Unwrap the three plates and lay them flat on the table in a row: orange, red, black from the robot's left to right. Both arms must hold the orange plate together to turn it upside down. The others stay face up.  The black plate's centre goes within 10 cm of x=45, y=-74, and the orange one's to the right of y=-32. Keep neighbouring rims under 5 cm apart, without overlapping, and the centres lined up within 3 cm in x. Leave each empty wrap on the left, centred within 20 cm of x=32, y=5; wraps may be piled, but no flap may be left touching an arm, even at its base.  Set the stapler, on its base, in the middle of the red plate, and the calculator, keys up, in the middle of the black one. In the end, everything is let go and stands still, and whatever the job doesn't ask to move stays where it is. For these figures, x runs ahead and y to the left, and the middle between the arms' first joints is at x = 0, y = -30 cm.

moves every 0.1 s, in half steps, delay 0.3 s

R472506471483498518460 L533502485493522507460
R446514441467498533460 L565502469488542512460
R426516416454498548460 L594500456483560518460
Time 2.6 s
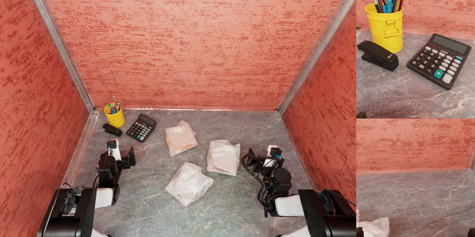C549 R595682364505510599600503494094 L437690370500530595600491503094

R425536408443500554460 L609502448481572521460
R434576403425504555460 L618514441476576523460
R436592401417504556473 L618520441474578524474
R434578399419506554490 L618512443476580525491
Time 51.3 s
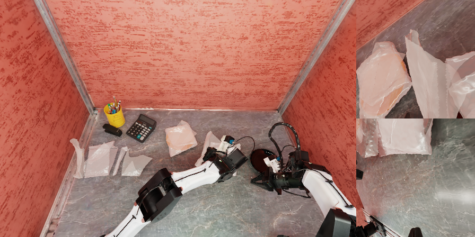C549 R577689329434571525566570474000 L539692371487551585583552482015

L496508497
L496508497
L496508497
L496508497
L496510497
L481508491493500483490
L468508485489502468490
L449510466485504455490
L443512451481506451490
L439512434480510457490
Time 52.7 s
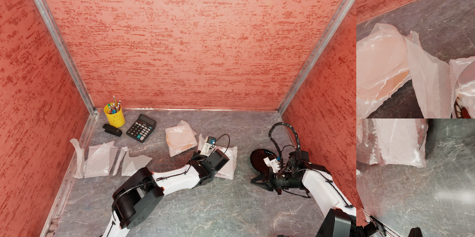C549 R577689329434571525566570474000 L526693366502556583595524481015

L453500448486512472490
L447498451486512474490
L442500457486512474490
L443500461487512478490
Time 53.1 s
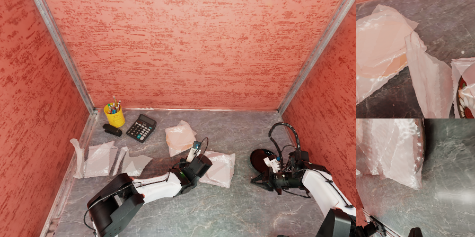C549 R577689329434571525566570474000 L517693359516559579597506476015

R470500499 L442500467489512480490
R441502499 L446500472491512482490
R417504500 L439500473491512480490
R446500508502506500500 L457498477494510489490
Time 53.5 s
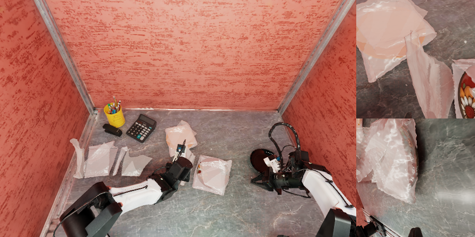C549 R577689329434571524566570474000 L506694354527560575596490474015

R451500517502510500500 L458498482494510489490
R444502520502512500500 L454498485494510487490
R425504515502508500500 L436498484493510483490
R447500516502510500500 L454496485496510489490
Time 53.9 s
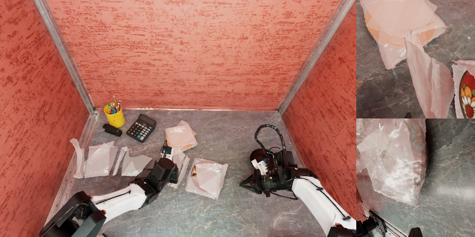C549 R565690326433571521567570476000 L497695351535560572594478472015

R450498525504512501500 L459496488496510487490
R441498527504514499500 L457496491496512485490
R428500521506510499500 L445498492495510481490
R444498522506510501500 L459496490496510485490
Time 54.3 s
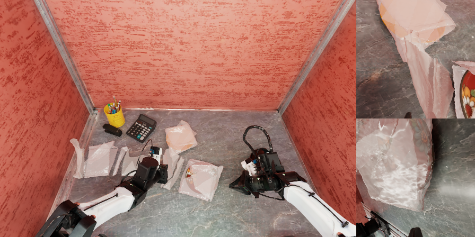C549 R554691326433572519567570475000 L488696351541559569591469473015

R457498528506514501500 L471498492496508487490
R463500529506512501500 L479498493496508489490
R462502525506510501500 L479500493496506489490
R464504521504508501500 L481500495497504491490
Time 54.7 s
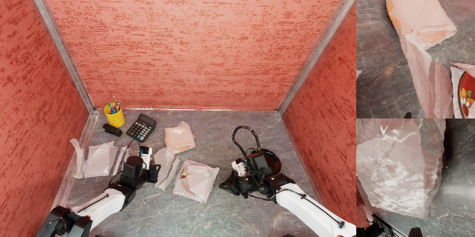C549 R544692325434572520568569475000 L480696351549556566586458472015

R472502522504508501500 L484500496499504494490
R476502523504506501500 L488500496499504496490
R480500523506506501500 L490500498499502496490
R478498523506506501500 L490500498
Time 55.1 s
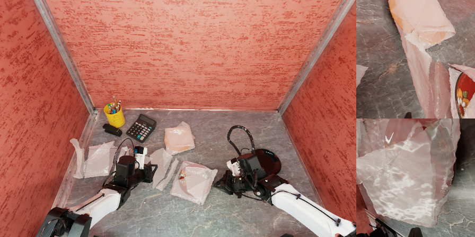C549 R538692326434572521567569474000 L476696350555554564582451471015

R479494521508504501500 L488500500500500498490
R477496521508504501500 L486500500499500496490
R483494522508504501500 L488500500
R488494525508504501500 L492500499
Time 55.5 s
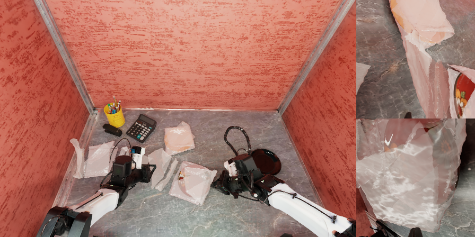C549 R535693326435572522567569472000 L475696350557553563580447471015

R492492523508504501500 L496500499
R494492523508504501500 L496500499
R495492521506502501500 L496500499
R493492521508502501500 L496500499
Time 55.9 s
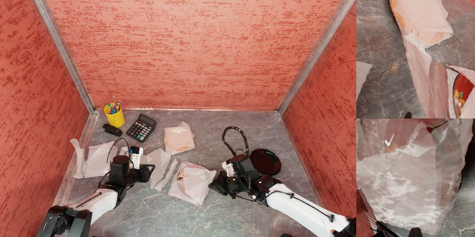C549 R533693326435573522567569472000 L474697350559552562578445471015

R493492519506502501500 L496500499
R495490517506502503500 L496500499
R496490512
R497494506
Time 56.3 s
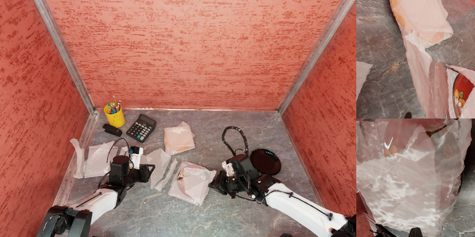C549 R533693327435573523567569472000 L474697350559552562578445471015

hold
hold
hold
hold
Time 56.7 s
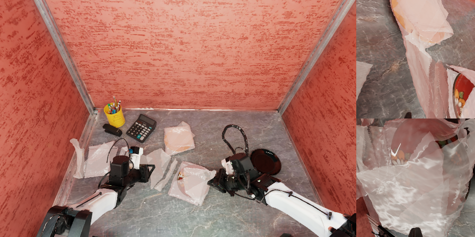C549 R532692329435571525566570474000 L474697350559552562578445471015

hold
L500496502
R500530498500506500500 L503490505
R500558498500514500500 L503490505
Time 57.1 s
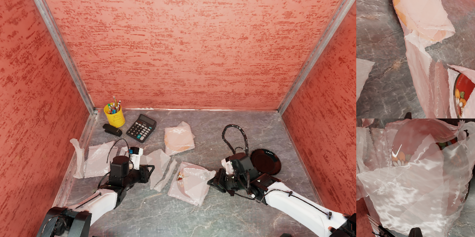C549 R532692329435571525566570474000 L473697350558553562579445472015

R505582497498514498500 L503490505
R507588493498512498500 L503492505
R506570501502508500500 L503492505
R504556503508504503500 L503492505
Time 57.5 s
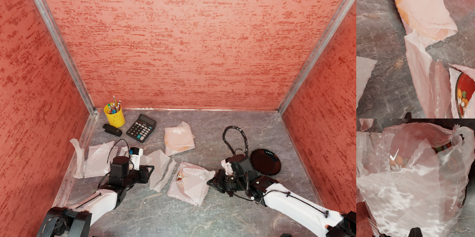C549 R532696329435571527565570471000 L473698350557554562580447472015

R504536503506502501500 L503492505
R511536496 L503492505
R531536480495504491500 L503492505
R547538469493504491500 L503492505
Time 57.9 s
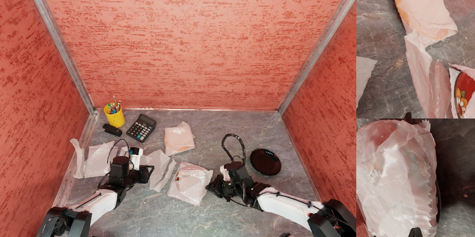C549 R532705329434569529563572471000 L473698350557554562580447472015

R561540461493504491500 L503492505
R568544454490504488500 L503492505
R570552450488502486500 L503492505
R560546452491498491500 L501492504
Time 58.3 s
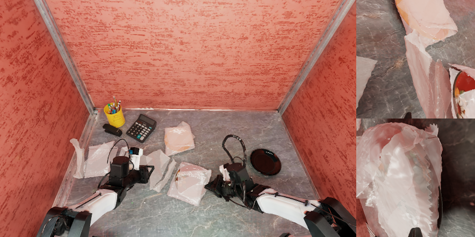C549 R532705330432566532561575474000 L473698350557554562580447472015

R542534460493496493500 L501492504
R521520469497494495500 L501492504
R506506477498494500500 L501492504
R503504480 L501494504
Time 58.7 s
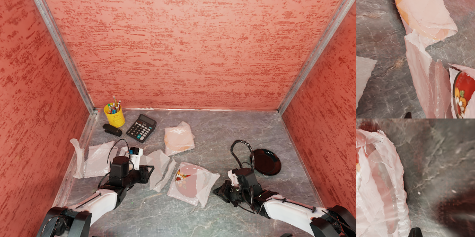C549 R542711326437571532563571468000 L473698350557554562580447472015

R521510471 L501494504
R536514461 L501494504
R533512467 L501494504
R518508474498494500500 L501496504
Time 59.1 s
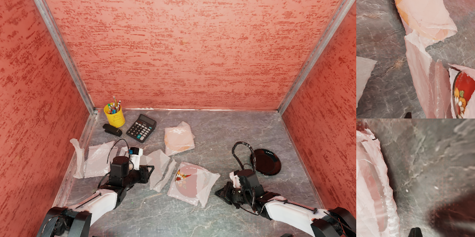C549 R543711324437571531564570468000 L473698350557554562580446473015

R512466477493494491500 L502496502
R518424474490494484500
R515384482487496476500
R513376484484498469500
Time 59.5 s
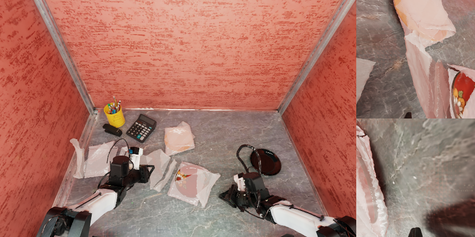C549 R547712321437572531564570468000 L473697350558553562579446472015

R508396475470500459500
R503410468463502454500
R489422480461504450500
R481432489463508450500
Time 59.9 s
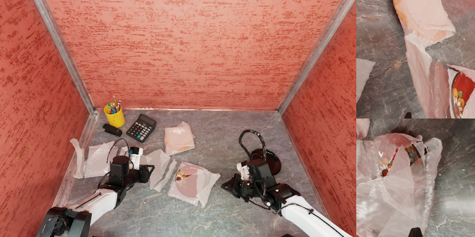C549 R546689325441574533568568472000 L473697350558553562579446472015

R474468500467510452500
R469496505470510457500
R466512511474510460500
R483514506480510469500
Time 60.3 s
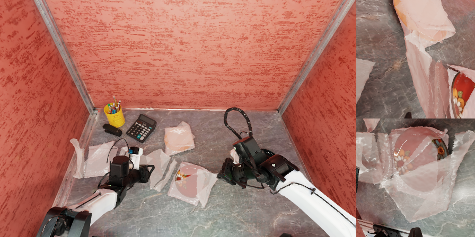C549 R538670327453586522579552468000 L473697350558553562579446472015

R478514513486510472500
R471516516488508472500
R449518529488506472500
R465524519489506476500
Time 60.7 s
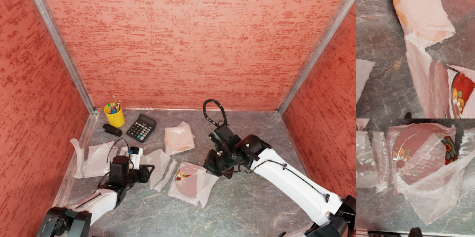C549 R529669331467593514585536462000 L473697350558553562579446472015

R474536514489506476500
R476542514490506474500
R458546524490506474500
R469544516491504478500
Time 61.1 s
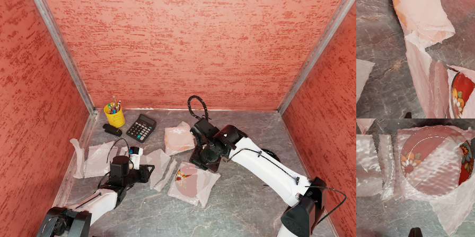C549 R519671336475596510588527461000 L473697350558553562579446472015

R487562506489504476500
R498570502491504476500
R497562504495504481500
R515570492494504483500
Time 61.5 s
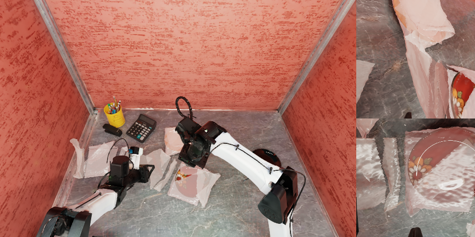C549 R511677341481598507589520460000 L473697350558552562579446472015

R537570483498504486500
R566548467500504490500
R578506463504502499500
R571464470511502506500
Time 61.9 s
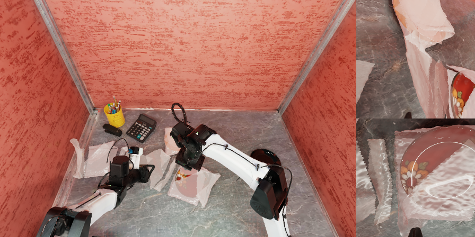C549 R510687341488599503590513459000 L473697350558552562579446472015

R575458473515502510500
R580474468511500510500
R587490459509500509500
R561494471505498507500
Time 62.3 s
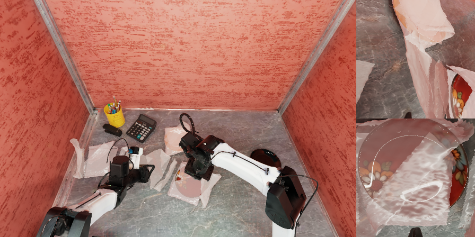C549 R521690334489599503590511458000 L473697350558552562579446472015

R555502472506498511500
R557512470508496515500
R575526457507498517500
R555512468506498515500
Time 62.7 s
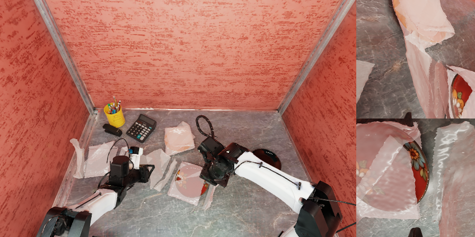C549 R533688328484598508589517457000 L473697350558552562579446472015

R544518476511496518500
R542532476511494520500
R558552464509496522500
R538532475508496515500
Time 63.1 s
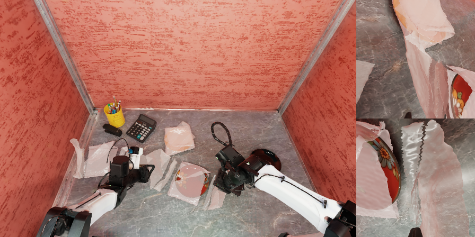C549 R543691323477597511587525457000 L473697350558552562579446472015

R529532482511494520500
R529540484513492522500
R541556472513494524500
R525546482516494529524
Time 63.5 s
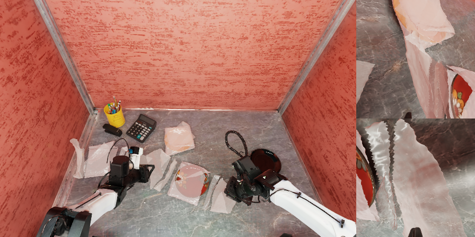C549 R552698318469594515584534457000 L473697350558552562579446472015

R503532496519490533524
R464504521523490538517
R436480537523490538500
R435470539520492531500
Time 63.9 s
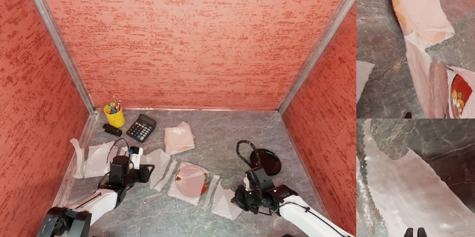C549 R559706314459589519579545458015 L473697350558552562579446472015

R434470536516496529500
R442472534512500526500
R445474532511500524500
R451476527507500521500
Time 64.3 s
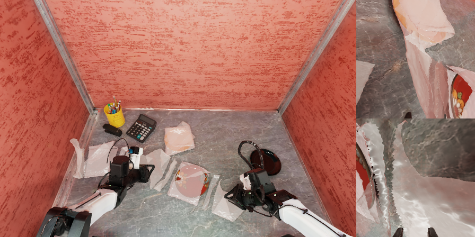C549 R552705319445580526572561465023 L473697350558552562579446472015

R460480522506500517500
R469488518504500515500
R473496516504500511500
R478504513503500509500
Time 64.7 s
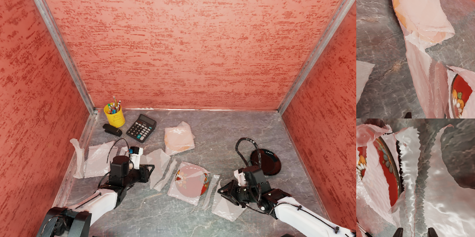C549 R545703323438573530566568468023 L473697350558552562579446472015

R481508507503498507500
R483512506503500507500
R484514502
R488516498
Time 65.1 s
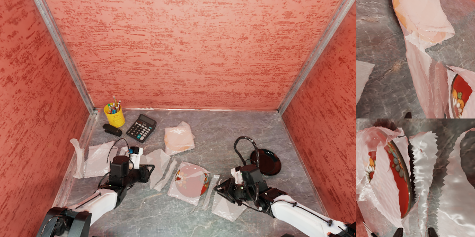C549 R542703325436570531563572469023 L473697350558552562579446472015

R492512499
R496508497
R499508496
R499510494
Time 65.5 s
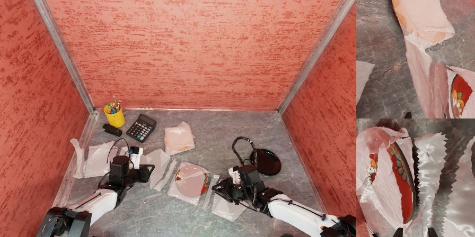C549 R540704326434568532561573470023 L473697350558552563579446472015

R501510492
R501510492
R501506496
hold
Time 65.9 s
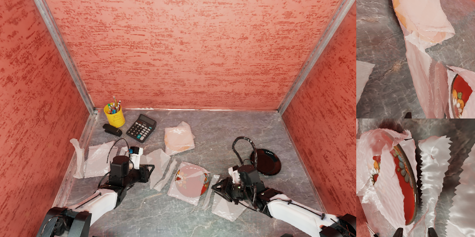C549 R540704327434567532561574471023 L473697350558552563579446472015

hold
hold
hold
R490506513
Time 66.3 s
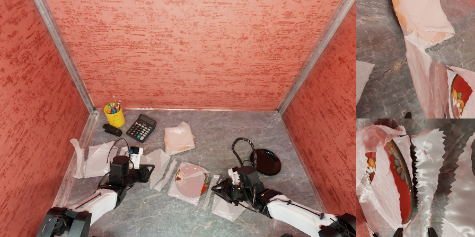C549 R540705326434568532561574470023 L473697350558552563579446472015

R480510523
R471516530
R466506537
R472492538509502505500
R475490535509502505500
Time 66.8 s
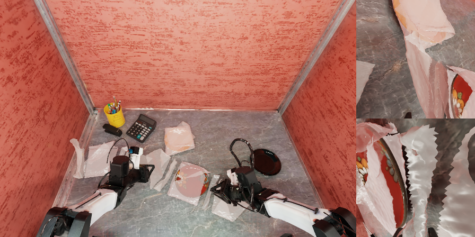C549 R539708326434570529562572468023 L473697350558552563579446472015

R477494529508502503500
R478498527508502503500
R480500523
R487502518
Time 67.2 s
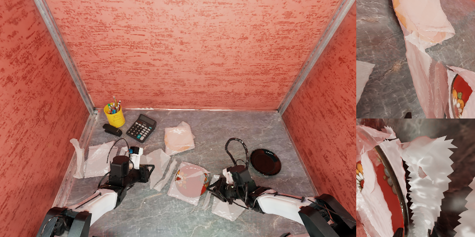C549 R535711329434569529561572469023 L473697350558552563579446472015

R494500515
R498500512
R500500510500502498477
R500498510500502498477
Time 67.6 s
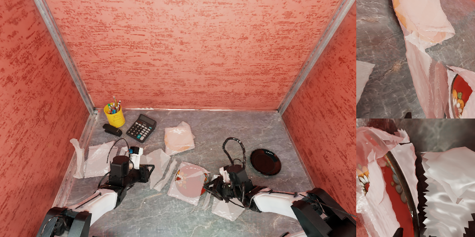C549 R532711331432567530560574471023 L473697350558552563579446472015

R498498510500502498491
R499498508500502498494
R499498508500502498494
R501500504500502498494
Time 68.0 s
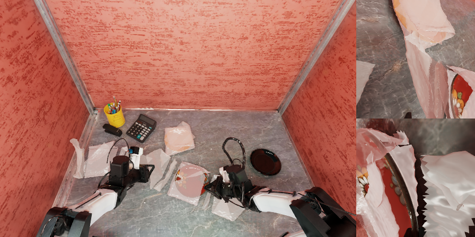C549 R532711331432567531560574471007 L473697350558552563579446472015

R501492504
R502484502
R502484502
R504486501
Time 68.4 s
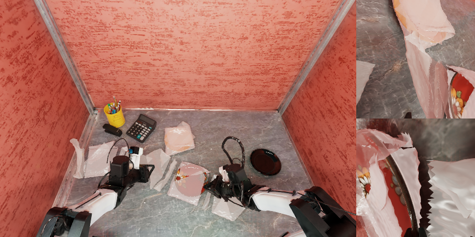C549 R532711332433567531560574471007 L473697350558552563579446472015

R504488501
R504488501
R502488500
R502488500
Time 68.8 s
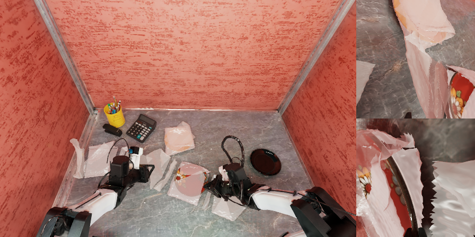C549 R532711332433568530561573470007 L473697350558552563579446472015

R502490500
R502494500
hold
hold
